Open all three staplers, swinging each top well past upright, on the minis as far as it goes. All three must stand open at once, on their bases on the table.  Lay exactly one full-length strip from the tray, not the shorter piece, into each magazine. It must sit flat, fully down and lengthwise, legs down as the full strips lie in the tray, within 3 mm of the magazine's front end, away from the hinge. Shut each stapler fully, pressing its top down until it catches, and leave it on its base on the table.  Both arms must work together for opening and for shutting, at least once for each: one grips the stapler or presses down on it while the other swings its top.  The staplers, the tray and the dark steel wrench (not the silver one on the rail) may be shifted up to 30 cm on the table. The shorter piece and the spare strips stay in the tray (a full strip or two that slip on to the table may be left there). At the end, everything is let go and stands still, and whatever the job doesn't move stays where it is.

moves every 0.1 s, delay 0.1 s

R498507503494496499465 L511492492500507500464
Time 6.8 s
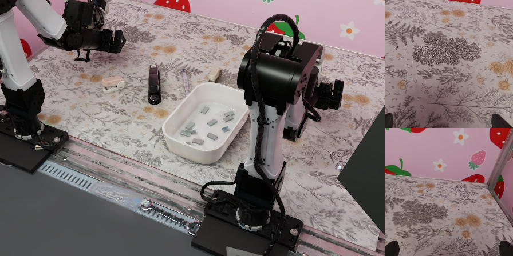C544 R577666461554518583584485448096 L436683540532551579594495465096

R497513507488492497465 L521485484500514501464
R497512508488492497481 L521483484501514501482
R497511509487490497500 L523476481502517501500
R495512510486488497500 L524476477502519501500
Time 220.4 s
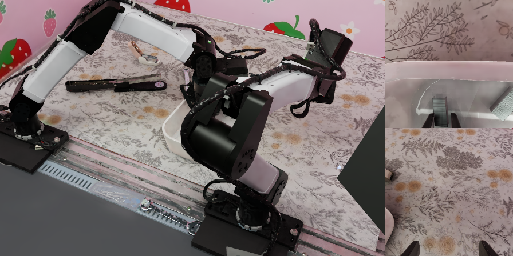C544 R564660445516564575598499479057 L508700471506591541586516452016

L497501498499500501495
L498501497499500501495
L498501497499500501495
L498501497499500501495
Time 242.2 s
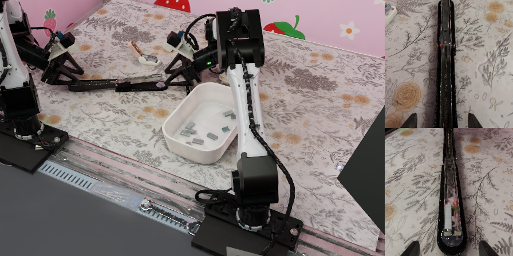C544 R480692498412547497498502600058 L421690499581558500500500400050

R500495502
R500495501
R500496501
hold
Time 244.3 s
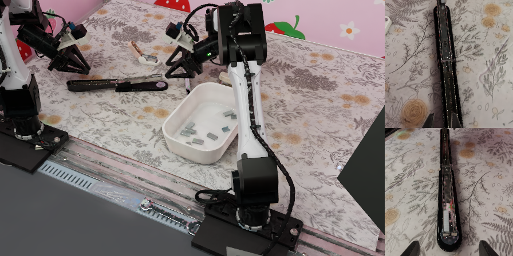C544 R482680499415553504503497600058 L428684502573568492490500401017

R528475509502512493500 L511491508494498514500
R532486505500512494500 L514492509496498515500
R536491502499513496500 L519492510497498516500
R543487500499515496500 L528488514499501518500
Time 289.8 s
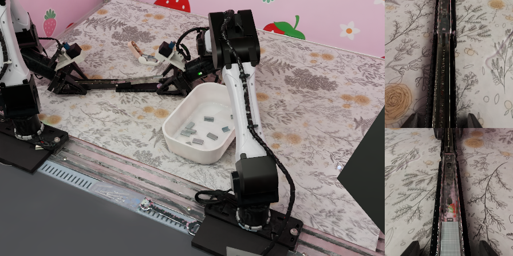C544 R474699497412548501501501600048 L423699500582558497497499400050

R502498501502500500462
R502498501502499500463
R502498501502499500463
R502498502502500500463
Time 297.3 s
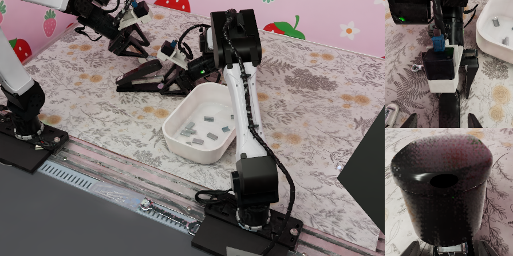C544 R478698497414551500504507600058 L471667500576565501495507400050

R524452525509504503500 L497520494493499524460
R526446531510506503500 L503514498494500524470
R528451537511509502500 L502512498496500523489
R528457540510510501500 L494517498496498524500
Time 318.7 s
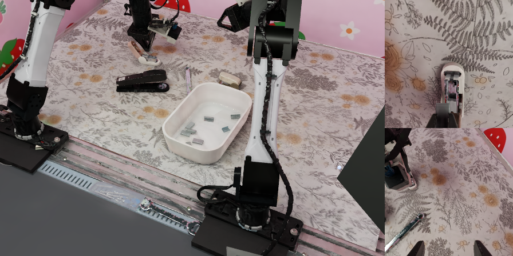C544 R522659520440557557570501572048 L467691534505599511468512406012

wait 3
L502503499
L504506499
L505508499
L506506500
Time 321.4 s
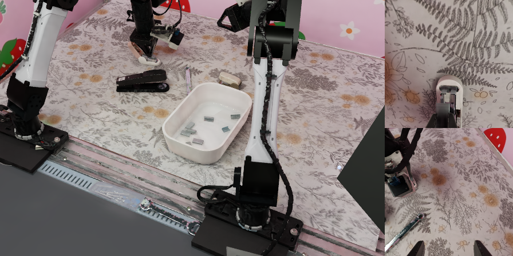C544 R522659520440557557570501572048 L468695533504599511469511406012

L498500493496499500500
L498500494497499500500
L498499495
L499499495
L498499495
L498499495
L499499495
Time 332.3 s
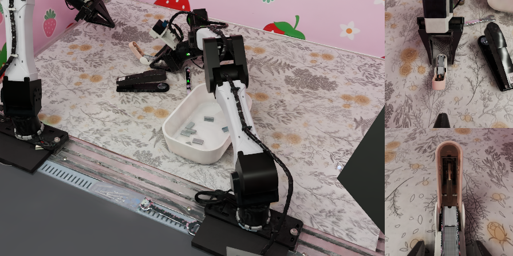C544 R469699530415547523526500597048 L443670536575562477472500404000

R505498499
R504498499500500500460
R503498498500499500460
R503498498500500500473
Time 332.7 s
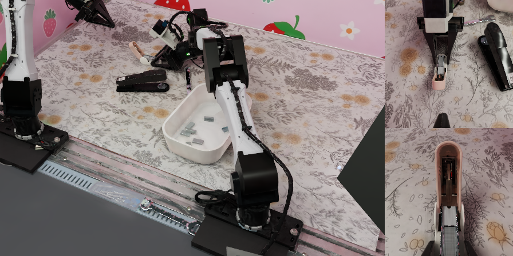C544 R469699530415547523526500596027 L443670536575562477472500404000

R503498498500500500475
R503498498500500500475
R503498498500500499475
R503493499
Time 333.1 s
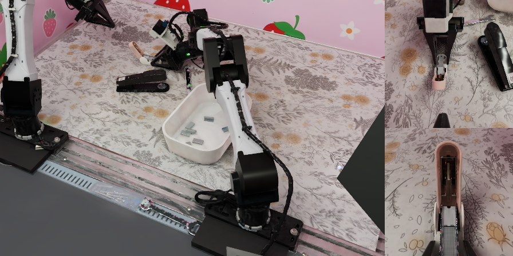C544 R469699530415546523526499597027 L443670536575562477472500404000

R503489499501500499490
R501486497
R500484496
R499481496
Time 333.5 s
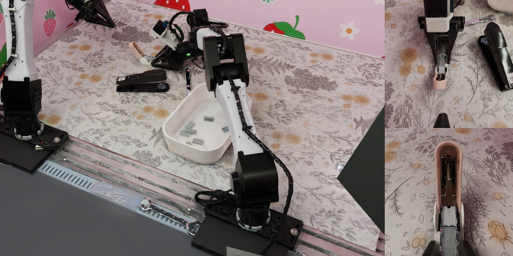C544 R469699529415547523526500596027 L443670536575562477472500404000

R497480497
R496479497502499501490
R494477497503499501490
R493476497503499501490
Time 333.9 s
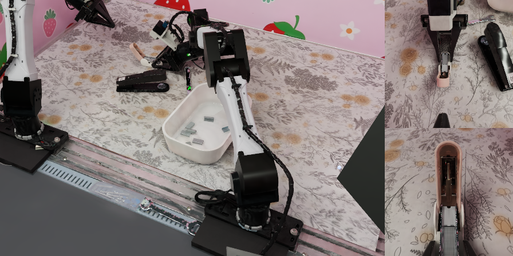C544 R470699527416549523527502596027 L443670536575562477472500404000

R494476498503499502490
R495477501504499502490
R495477502504499502490
R494477503505499502490
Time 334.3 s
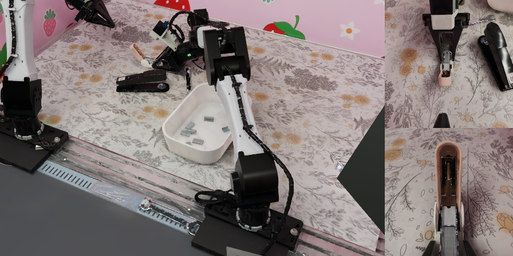C544 R470699526416550522527503596027 L443670536575562477472500404000

R494477503505499502490
R495477503504499502490
R495478503505499502490
R495481503504499502490
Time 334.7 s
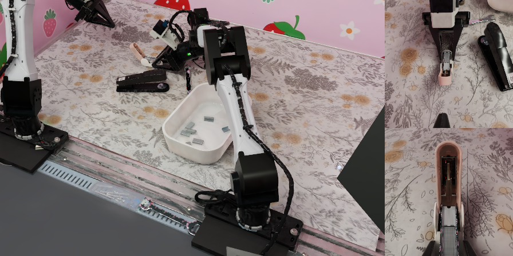C544 R470697526416550523528503596027 L443670536575562477472500404000

R495486502503499502490
R496494500
R497500500
R499501499
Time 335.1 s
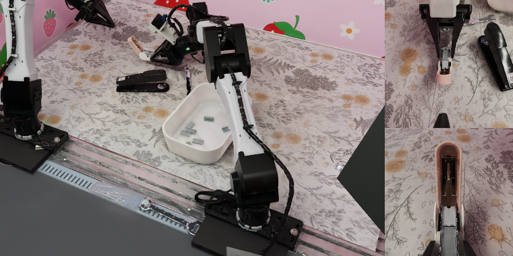C544 R469693527416548524527500596027 L443670536575562477472500404000

R500501500
hold
L507511500500501500500
L513522500500502500500
L520535499499504500500
L525543498499505500500
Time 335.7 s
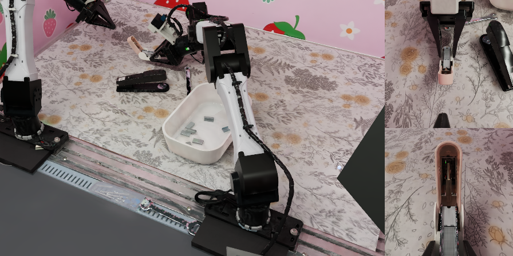C544 R469693527415548524527500596027 L443673536575562478471500404000

L520536499499504500500
R500502500 L517529499
R501503500 L515524501
R501504500 L511518501
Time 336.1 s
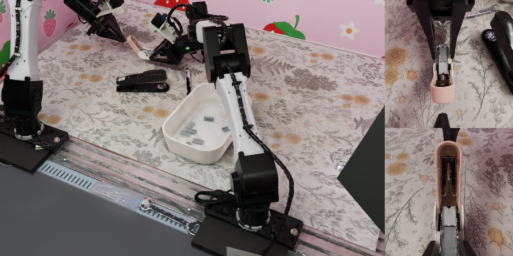C544 R468692527415547524527499596027 L450683534574562474468499405000

R501504500 L507513501
R500504499 L506508500
R500504499 L505506499
R500504499 L504506498
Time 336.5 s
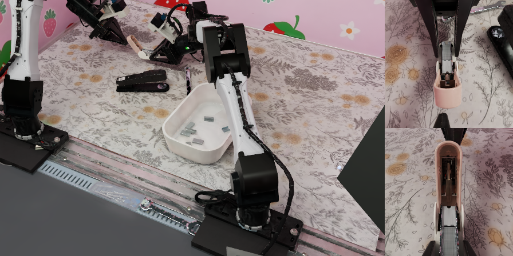C544 R468692527415547524527499596027 L450685535574562475468500405000

R500504499 L504506497
R500504499 L503505497
R501504499 L502504498
R500504499 L505495498
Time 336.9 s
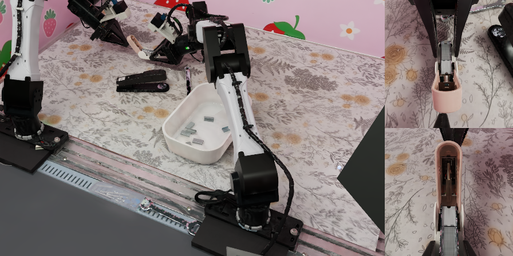C544 R468692527415547524527499596027 L451687534574562474468499405000

R500504499 L508486498
R500504499 L513481496499501495500
R501504499 L516476496499500490500
R501504499 L520474496498500486500
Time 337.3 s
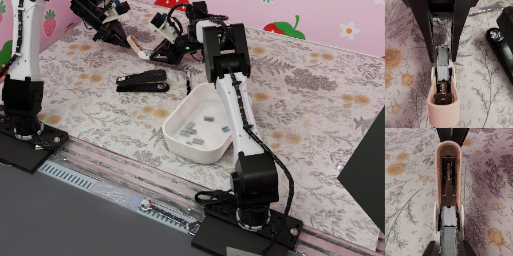C544 R468692527415547524527499596027 L453687533574562472467498406000

R500504499 L523473495497499484500
R500504499 L528474494497499483500
R500504499 L531475492497500482500
R500503499 L531477494498500482500
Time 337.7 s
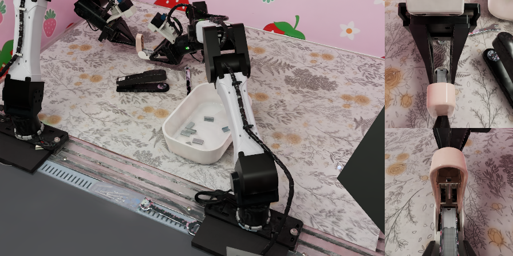C544 R468692527415547524527499596027 L460683531580552470467496406000

R500503499 L529478496499499482500
R500503500 L525483499500498485500
R501501500 L522486500501498487500
L518488503503499490500
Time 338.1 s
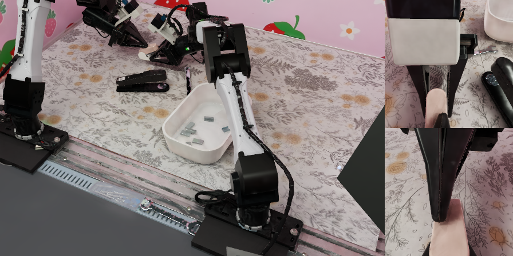C544 R468693527415547524527500596027 L467683527586540468467495406000

R500498501 L516491503504500493500
R499495501 L513493503504500495500
R499495501 L510498502504500496500
R499495501 L509507501503500497500
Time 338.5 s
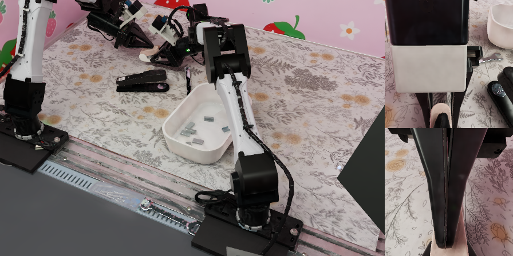C544 R469694527415548523527501596027 L471683527588536468467497406000

R499495501 L509514501503500497500
R499496501 L507512502502500497500
R498495501 L504511502
R497493501 L503509501
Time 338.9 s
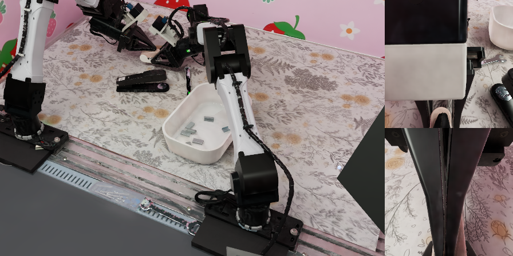C544 R469695527416549524528502596027 L473685527589533469467498405000

R496491501503498501490 L502507501
R496492501502498501490 L502508501502500502500
R496491501502499501490 L501508500502500502500
R497492501503499501490 L501508500
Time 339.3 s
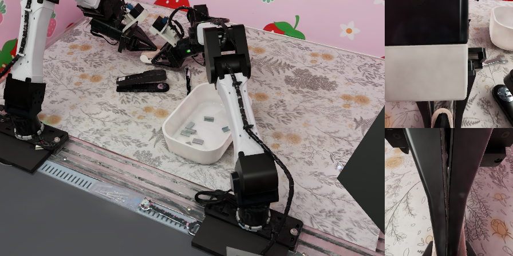C544 R470695527416549523528502596027 L473685527590532469467499405000

R497492501503499501490 L495500502
R497492501503498501490 L489492503501500503500
R496492501503498501490 L484484505501500503500
R497492501502499501490 L481477506
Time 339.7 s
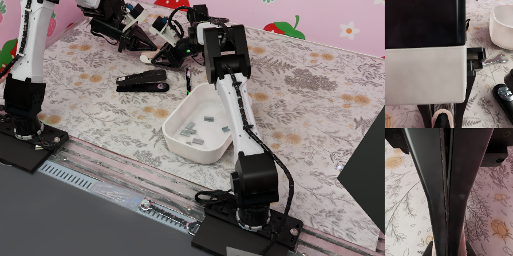C544 R469695527416549523528501596027 L473684527589532468467500406000

R499496500 L484481505
R502499499 L488485504
R506502501 L492487502
R507503501 L495487503
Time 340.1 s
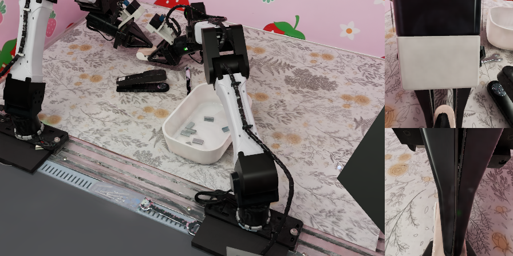C544 R467692527414546523525499597027 L470682528588534468466498406000

R506503501 L495487504
R504503500 L496487504
R504503500 L497487505503499499500
R504503500 L499487504503499498500
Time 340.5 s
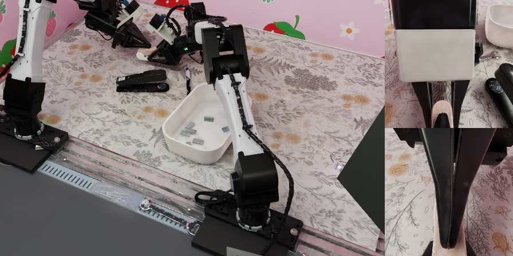C544 R467692527414546523525499597027 L469682527588535468467497406000

R504503500 L501489503503500498500
R503503500 L502493502
R503503500 L502497501
R503502500
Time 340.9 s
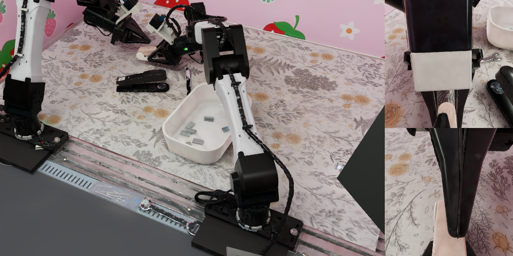C544 R467692526414547522525500597027 L469679529588536469467500406000

R503502500
R503502501
R502501501
hold
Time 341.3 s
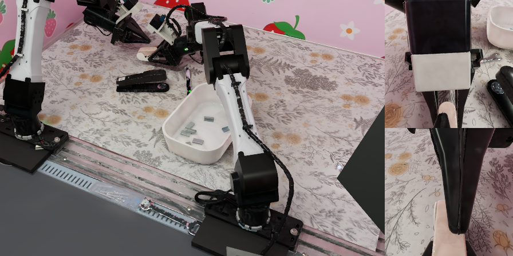C544 R467693526415547522526500597027 L469679529588536469467500406000

hold
hold
hold
hold
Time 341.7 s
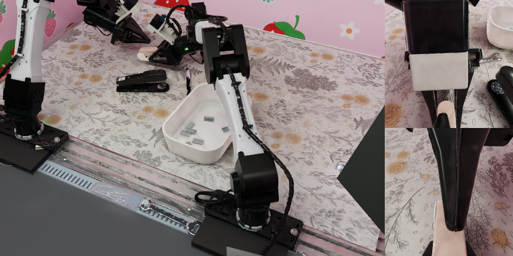C544 R468693527415548523526500597027 L469679529588535469467500406000

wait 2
R504501507502500501490 L496496501
R508501515505500501490 L491492503
R508507514504500501490 L484484501499498502500
R506520510501499501490 L477478500498496506500
R503537499496499500490 L480482497498496506500
R499545494493498500490 L481485492499494511500
